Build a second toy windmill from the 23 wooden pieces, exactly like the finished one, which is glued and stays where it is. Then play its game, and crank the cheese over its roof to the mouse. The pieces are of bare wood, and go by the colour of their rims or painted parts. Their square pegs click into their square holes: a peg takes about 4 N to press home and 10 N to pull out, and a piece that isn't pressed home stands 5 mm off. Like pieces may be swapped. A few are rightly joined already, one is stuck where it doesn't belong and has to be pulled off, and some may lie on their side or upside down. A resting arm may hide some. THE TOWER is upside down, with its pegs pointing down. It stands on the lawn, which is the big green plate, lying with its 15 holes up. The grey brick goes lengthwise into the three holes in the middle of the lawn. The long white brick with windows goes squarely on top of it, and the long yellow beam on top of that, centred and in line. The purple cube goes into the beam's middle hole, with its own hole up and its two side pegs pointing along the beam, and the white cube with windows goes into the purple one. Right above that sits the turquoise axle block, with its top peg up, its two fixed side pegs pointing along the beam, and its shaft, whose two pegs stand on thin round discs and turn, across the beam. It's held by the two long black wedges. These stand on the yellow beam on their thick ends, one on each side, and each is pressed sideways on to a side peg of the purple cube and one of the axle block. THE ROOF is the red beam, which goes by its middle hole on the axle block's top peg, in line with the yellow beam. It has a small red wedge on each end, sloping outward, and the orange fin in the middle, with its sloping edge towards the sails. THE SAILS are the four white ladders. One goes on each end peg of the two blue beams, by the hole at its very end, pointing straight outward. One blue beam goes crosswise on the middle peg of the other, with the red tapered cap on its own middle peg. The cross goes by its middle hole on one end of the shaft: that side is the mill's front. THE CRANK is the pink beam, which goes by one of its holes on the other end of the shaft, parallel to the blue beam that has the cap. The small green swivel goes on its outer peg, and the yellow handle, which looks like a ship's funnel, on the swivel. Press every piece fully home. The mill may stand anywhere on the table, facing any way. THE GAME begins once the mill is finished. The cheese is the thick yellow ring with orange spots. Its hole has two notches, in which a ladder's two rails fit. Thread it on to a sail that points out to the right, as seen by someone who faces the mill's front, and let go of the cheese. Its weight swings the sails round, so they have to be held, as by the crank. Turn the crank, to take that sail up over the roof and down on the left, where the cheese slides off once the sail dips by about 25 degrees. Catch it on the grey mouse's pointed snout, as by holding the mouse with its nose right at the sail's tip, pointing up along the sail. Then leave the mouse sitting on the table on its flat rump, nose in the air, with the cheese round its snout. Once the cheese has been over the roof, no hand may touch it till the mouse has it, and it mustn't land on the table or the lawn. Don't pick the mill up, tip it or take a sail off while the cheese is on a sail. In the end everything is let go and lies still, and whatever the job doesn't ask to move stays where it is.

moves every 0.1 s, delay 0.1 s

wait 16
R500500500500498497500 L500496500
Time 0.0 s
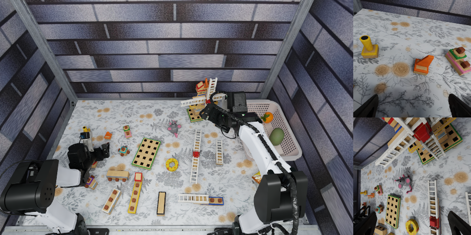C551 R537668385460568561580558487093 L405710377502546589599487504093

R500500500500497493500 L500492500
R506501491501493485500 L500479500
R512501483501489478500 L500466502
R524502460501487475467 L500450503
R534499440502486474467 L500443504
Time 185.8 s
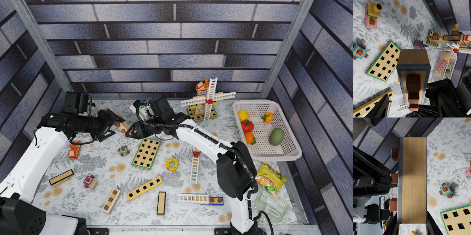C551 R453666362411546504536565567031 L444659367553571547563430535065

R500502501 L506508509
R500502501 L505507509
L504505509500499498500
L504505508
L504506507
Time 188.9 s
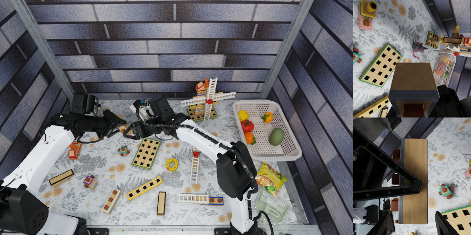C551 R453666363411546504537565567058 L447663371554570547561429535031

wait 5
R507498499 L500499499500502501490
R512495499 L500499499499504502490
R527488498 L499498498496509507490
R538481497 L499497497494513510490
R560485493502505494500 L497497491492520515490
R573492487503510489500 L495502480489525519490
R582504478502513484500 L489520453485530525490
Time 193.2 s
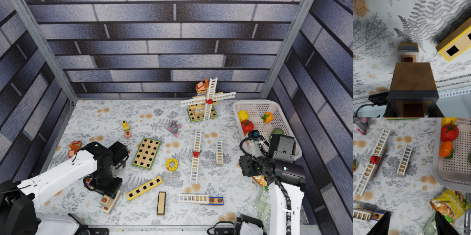C551 R568670335490581558599500517058 L435701312494597478594498467031

R501505500 L493497492496500503490
R501505500 L495498494497500502490
R501505500 L496499496
R501504500 L497499497
R501503500 L497499497
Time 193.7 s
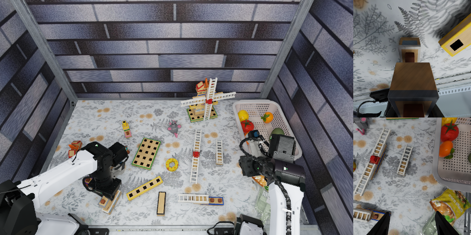C551 R568670335490581558599500517058 L434701311492597476594499466031

L497499497
L497499497
L497499497
L497499497
L498499498
L498499499
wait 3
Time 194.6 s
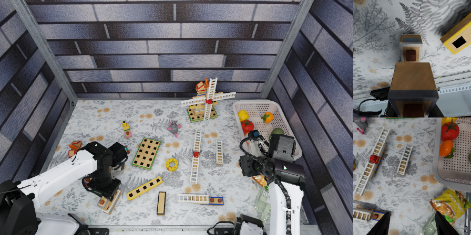C551 R568670335490582557599500517058 L433701310492596475594500467031

hold
L499502500501500501490
L498503499502501501490
L499507499
L500509501
L502510503
L503510505503500499490
L504510505503500499490
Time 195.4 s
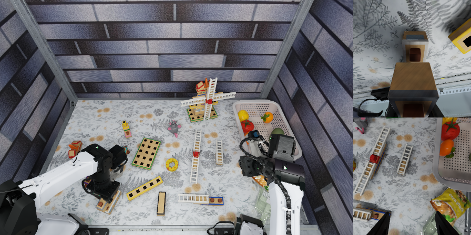C551 R568670335490582557599500517058 L432703309489596474594501466031

L504510506503500499490
L504508505
L504505505
L504504504
L504503504
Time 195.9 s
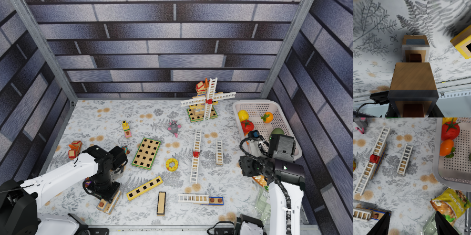C551 R568670335490582557599500517058 L432705309490596475594501466031

L503503503
L503503503
L503503503
L503503503
L503503503
L503503503
L503503502
L502502501
hold
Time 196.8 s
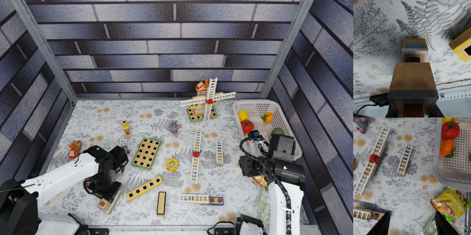C551 R568670335490582557599500517058 L433706310490597476594501466031

hold
hold
L501501500
L502502499
L501502499
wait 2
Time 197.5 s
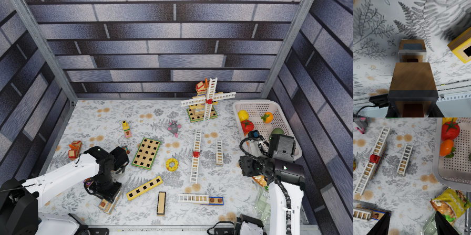C551 R568670335490582557599500517058 L433706310490597476594501465031

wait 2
L500502500
L500503500
L500505500
L501505501
L501504501
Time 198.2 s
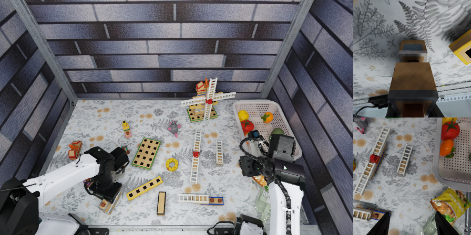C551 R568670335490582557599500517058 L433707310490597476594501466031

L501504501
L501504501
L501504501
L501504501
L501504501
L501504501
L501504501
L500504501
L501504501
L501504501
L501504501
L501504501
L501506501
L501507501500500499490
L501507501
L500507500
L500507500
L500507500
L500507500
L500507500
L500507500
L500507500
L501507500
L501507500
L500507500
L500507500
L500507500
L501508500
L501510501
L501511503501500499490
L501513504
L502515505
L502518506502501499490
L503520507
L503521508503501499490
L504523511504501498490
L505524512505501498490
L505524512505501498490
L505524512505501498490
L504524512505501498490
L504524512505501498490
L503512507503501498490
L502500502501501498490
L502501502
L501504501
L501504501
L501504501
L501504501
L501504501
L501504501
L501504501
L501504501
L501504501
L501504501
L501504501
L501504501
L501504501
L501504501
L500494501501501499490
L500484500
L501485501
L501485501
L501487501
L500488500
L500488501
L501488501
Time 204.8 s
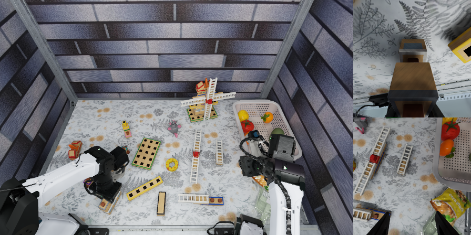C551 R568670335490582557599500517058 L433706310490597476594501466031

L501488501
L501488501502501498490
L501488501502501498490
L501489501
L501489501
L501489501
L501489501
L501489501
L501489501
L500491501
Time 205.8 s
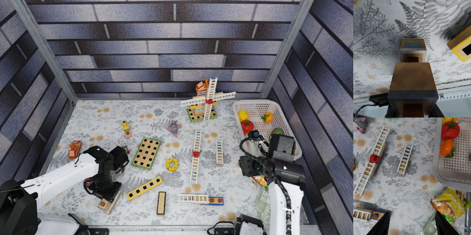C551 R568670335490582557599500517058 L433705310491597477594501466031

L500494500
L499498499
hold
hold
hold
